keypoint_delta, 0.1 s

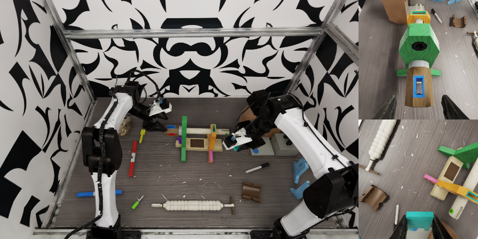R 217 662 412, -37 93 2, -43 -19 88, 31. L -65 699 546, 77 64 -3, -4 0 -100, 60. Camera 882, 0 78 63, 100 0 0

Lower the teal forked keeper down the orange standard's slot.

R508482514440469492458474473 L500500500500500495500500504
